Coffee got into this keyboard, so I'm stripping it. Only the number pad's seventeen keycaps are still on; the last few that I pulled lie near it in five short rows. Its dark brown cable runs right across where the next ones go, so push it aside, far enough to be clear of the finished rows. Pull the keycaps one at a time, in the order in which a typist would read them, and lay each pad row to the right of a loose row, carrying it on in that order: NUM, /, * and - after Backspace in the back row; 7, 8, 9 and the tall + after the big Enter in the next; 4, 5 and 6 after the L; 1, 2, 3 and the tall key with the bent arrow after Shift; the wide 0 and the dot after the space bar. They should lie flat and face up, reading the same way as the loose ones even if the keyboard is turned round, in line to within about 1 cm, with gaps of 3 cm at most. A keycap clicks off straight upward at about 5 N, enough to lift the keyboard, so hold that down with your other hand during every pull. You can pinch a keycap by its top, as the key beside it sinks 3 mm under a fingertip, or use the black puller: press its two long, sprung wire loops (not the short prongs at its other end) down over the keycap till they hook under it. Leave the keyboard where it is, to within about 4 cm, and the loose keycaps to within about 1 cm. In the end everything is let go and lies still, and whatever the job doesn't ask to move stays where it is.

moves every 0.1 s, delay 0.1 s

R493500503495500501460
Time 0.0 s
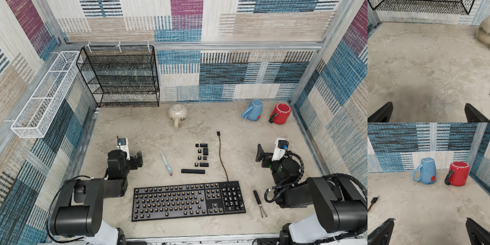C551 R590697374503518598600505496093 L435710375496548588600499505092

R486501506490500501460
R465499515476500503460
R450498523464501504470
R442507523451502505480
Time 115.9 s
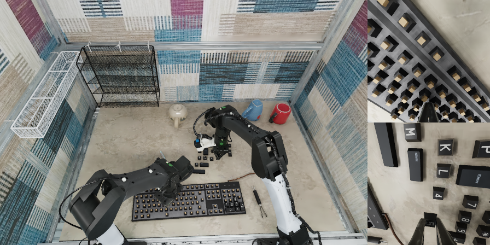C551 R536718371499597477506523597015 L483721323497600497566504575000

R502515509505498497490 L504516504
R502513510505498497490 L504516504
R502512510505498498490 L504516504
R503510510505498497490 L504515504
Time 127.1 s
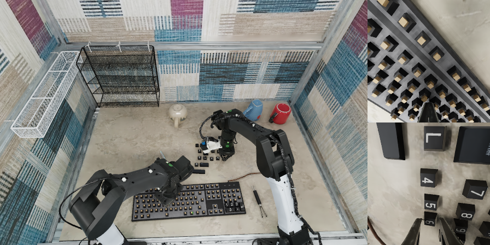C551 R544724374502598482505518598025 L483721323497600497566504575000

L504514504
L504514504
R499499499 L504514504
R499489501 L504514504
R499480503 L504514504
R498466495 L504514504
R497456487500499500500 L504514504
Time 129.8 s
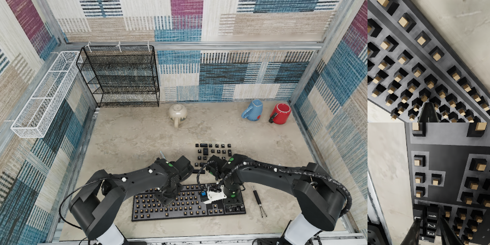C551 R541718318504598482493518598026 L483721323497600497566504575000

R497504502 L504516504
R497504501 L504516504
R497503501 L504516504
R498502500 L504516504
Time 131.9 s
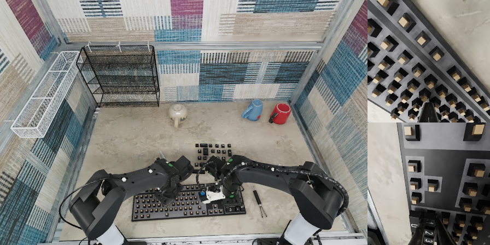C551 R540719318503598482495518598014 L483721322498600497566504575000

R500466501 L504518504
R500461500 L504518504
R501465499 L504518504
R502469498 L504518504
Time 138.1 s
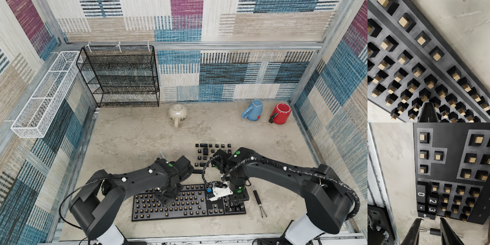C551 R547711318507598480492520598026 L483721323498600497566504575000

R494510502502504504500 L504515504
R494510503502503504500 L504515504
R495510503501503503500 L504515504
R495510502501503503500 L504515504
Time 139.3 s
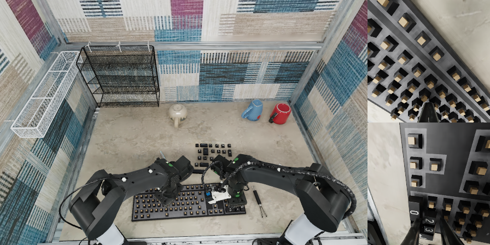C551 R546719318505598482493518598026 L483721323498600497566504575000

R499501500500503502500 L504516504
R498500501500503502500 L504516504
R498500501500503502500 L504516504
R498500501500503502500 L504516504
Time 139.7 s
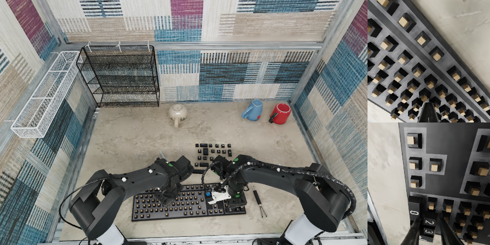C551 R546720318505598482493518598026 L483721323498600497566504575000

R498500501500503502500 L504516504
R498499500 L504516504
R498499500 L504516504
L504516504
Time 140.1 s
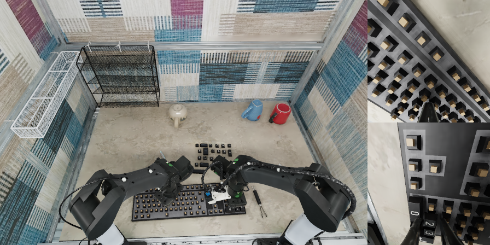C551 R545720318504598482494518598026 L483721323498600497566504575000

L504516504
L504516504
R499499500500500501474 L504516504
R500499501500500500474 L504516504
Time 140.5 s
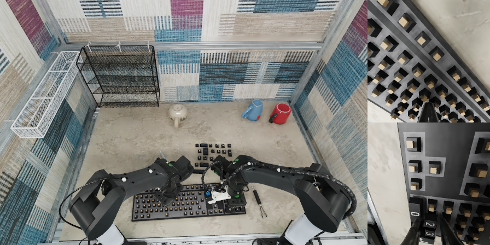C551 R545720318503598482495518598021 L483721322498600497566504575000

R501499500500500499485 L504516504
R501499500500499499486 L504516504
R501499500500499499486 L504517504
R501495501 L504517504
R501490503 L504517504
R501481503 L504518504
R501473502 L504518504
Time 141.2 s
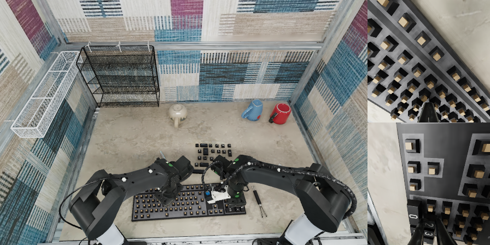C551 R545719318503598482495518598015 L483721322498600497566504575000

R501467502 L504518505
R502466501 L504518504
R504471499 L504518505
R505475498 L504518504
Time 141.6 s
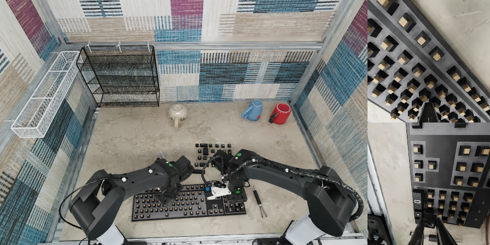C551 R544711319502599483495517598015 L483721322498600497566504575000

R504483505 L504517504
R502488512499500499490 L504517504
R499492532500501499490 L504517505
R496497547499501498490 L504517504
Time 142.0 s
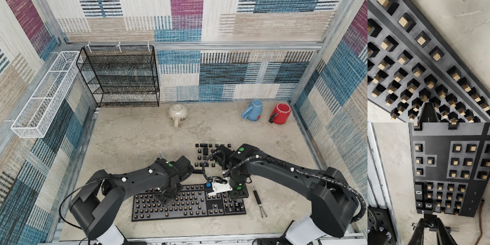C551 R544706322501599483497517598015 L483721322498600497566504575000

R493501558499501498490 L504517505
R494504560499500498490 L504517505
R495506558499499498490 L504517504
R496509557499499498490 L504517504
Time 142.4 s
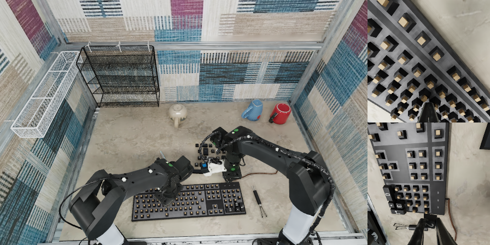C551 R541706340500598482502518598015 L483721322498600497566504575000

R497513557499499497490 L504516504
R497516556499499497490 L504516504
R499520543499499497490 L504516504
R502522530499498497490 L504516505
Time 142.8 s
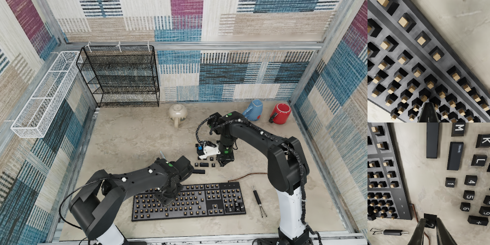C551 R538710360498599483506517598015 L483721322498600497566504575000

R504521512498497496490 L504516505
R504519507499497497490 L504515504
R503517504500497497490 L504515504
R503517504501498498490 L504515505
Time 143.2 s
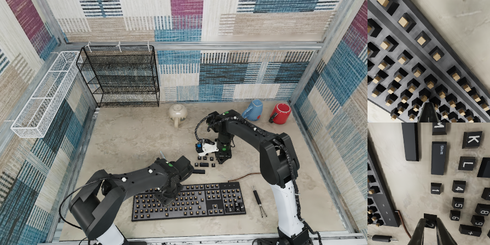C551 R538715364499598481506519598015 L483721322498600497566504575000

R504520502500498497490 L504515505
R504521501499498497490 L504515504
R503520501500498497490 L504515504
R502519500500498497490 L504515504
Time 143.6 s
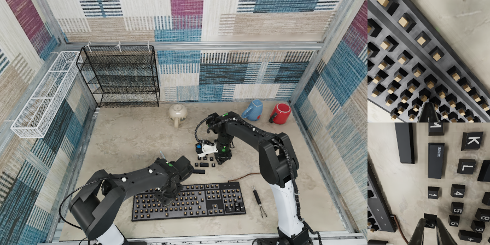C551 R537718365499598482506518598015 L483721322498600497566504575000

R502518500500498497490 L504514504
R502516501500498497490 L504514504
R503514501499498497490 L504514505
R504513500499498497490 L504514505
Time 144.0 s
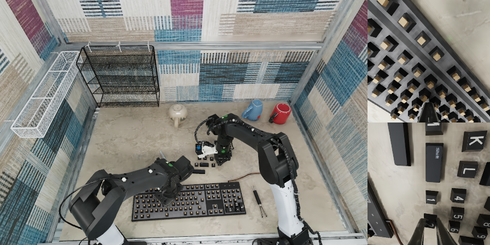C551 R537720365498598482506518598015 L483721322498600497566504575000

R504511499499498497490 L504514504
R504510499499498497490 L504514505
R504509499499498497490 L504514504
R504509499499498497490 L504514504
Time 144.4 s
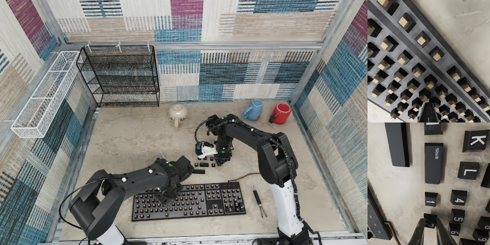C551 R537721365498598482506518598015 L483721322498600497566504575000

R503508499499498497490 L504514505
R503506499499498497490 L504514505
R502503500 L504514504
L504514504
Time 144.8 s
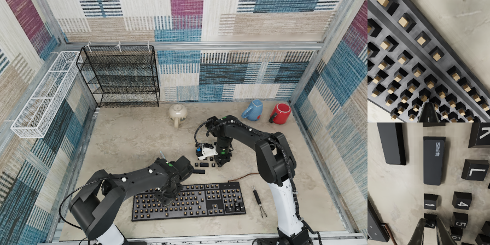C551 R538724365501598481505519598015 L483721322498600497566504575000

L504514504
R499498500 L504514505
R499498500 L504514505
R499498500 L504514504
R499498500 L504514504
R499498500 L504514505
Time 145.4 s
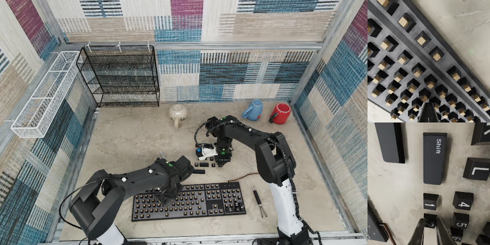C551 R539724365502598481505519598015 L483721322498600497566504575000

R499498500 L504514504
R499499500 L504514505
L504514504
L504514504
L504514504
L504514504
R499499500500501501514 L504514504
R499499501500501501507 L504514504
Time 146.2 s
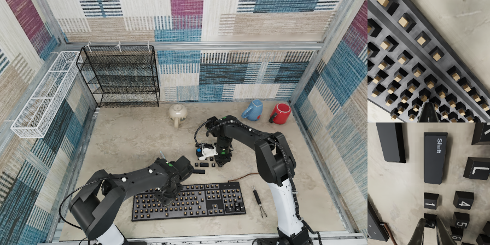C551 R539724365502598481505519598015 L483721322498600497566504575000

R499499500500500501505 L504514505
L504514505
L504514504
L504515505
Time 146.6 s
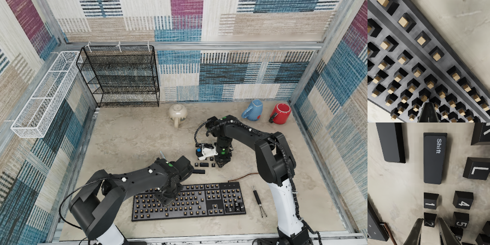C551 R539724365502598481505519598022 L483721322498600497566504575000

L504515505
R499490502 L504515504
R499481504 L504515504
R502467495 L504515504
R506458483 L504515505
R514461454499498499505 L504515504
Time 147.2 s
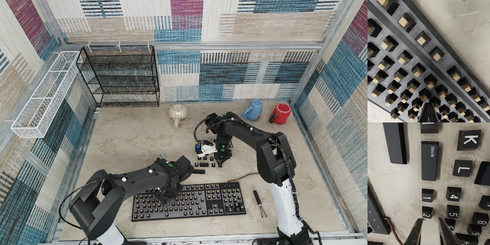C551 R538719366501598482505518598022 L483721322498600497566504575000

R518464433500497499505 L504515504
R521477418500496499500 L504515504
R518489422502496500500 L504515504
R518501427502497501500 L504515504
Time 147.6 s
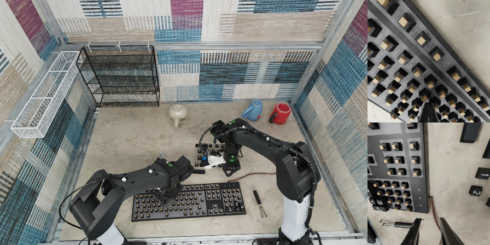C551 R544708344504598479499521598026 L483721322498600497566504575000

R517506429503498502500 L504515504
R511508447503500502500 L504516504
R506509464503501503500 L504516505
R500512486503503502500 L504516504
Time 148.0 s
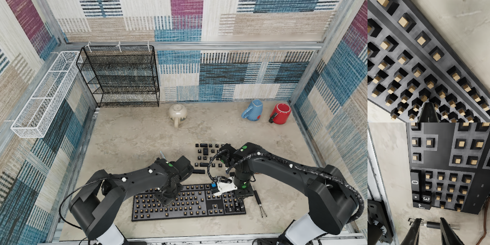C551 R550709321505598480493520598026 L483721322498600497566504575000

R500516495502503501500 L504516504
R498517500502503501500 L504516504
R498517501502502501500 L504516504
R499517501 L504516504
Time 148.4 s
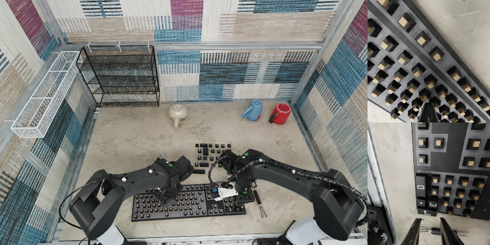C551 R550712318503598482494519598026 L483721322498600497566504575000

R499516501 L504516505
R499515501 L504516504
R500514500 L504516504
R500513500 L504516504
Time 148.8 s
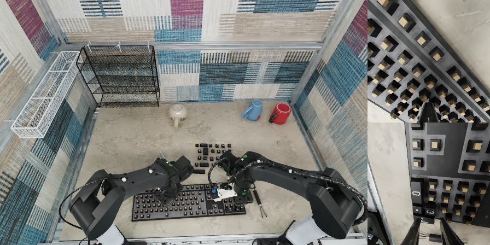C551 R550715319503598482494518598026 L483721322498600497566504575000

R501512499 L504516504
R501511500 L504516504
R502510499 L504516504
R502508499 L504516504
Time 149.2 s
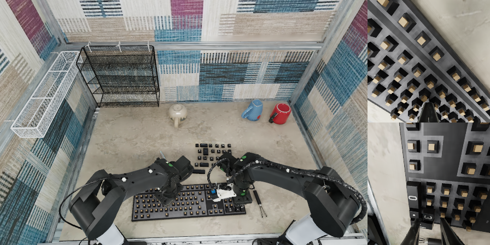C551 R549717319502598483494517598026 L483721322498600497566504575000

R503507498 L504516505
R503507498 L504516505
R503507498 L504516504
R503506498 L504516504
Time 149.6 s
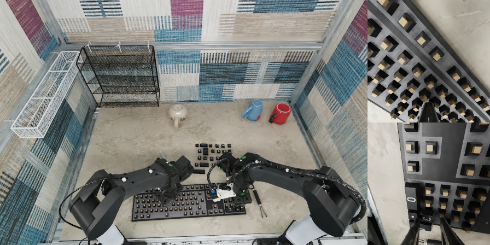C551 R549718320502599483494517598026 L483721322498600497566504575000

R503505498 L504516504
R501503500 L504516505
L504516505
L504516504
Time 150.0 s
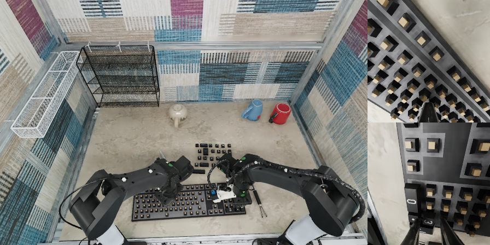C551 R550719319503598482495518598026 L483721322498600497566504575000

L504516505
L504516504
L504516504
R501501500 L504516505
R501502500 L504516504
L504516504
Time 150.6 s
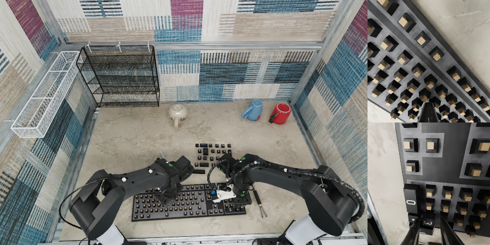C551 R550719319503598482495518598026 L483721322498600497566504575000

L504516504
L504516504
L504515504
L504515504
L504515504
L504515504
L504515504
R501500499499500500474 L504515505
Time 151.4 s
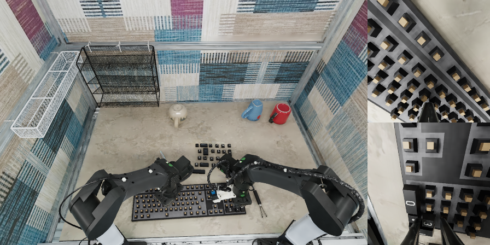C551 R550720319503598483495518598026 L483721322498600497566504575000

R500500500499500500474 L504515504
R500500501500500500486 L504516504
R500499500500500500486 L504516504
R500498500500500500486 L504517504
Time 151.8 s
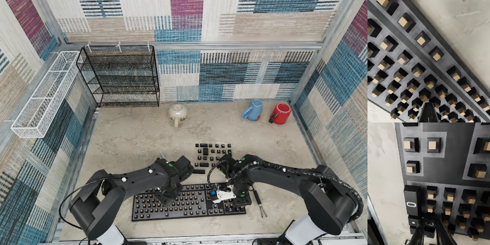C551 R550720319503598482495518598015 L483721323498600497566504575000

R499494501 L504517504
R498490501 L504517504
R498481501 L504517504
R498473501 L504518504
R499466501 L504518504
R499462501 L504518504
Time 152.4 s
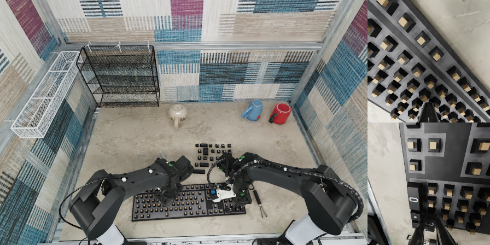C551 R550717319504598481495519598015 L483721323498600497566504575000

R501466499 L504518504
R502471498 L504518504
R502480504 L504518504
R500485512 L504517504
